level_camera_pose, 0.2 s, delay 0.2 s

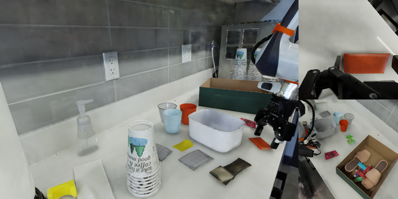R 392 362 562, -27 96 -2, 6 -1 -100, 80. Camera 373, -1 32 95, 100 4 0
R598591391473596498506499400080

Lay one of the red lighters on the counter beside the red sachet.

R599576391473596498506500400080
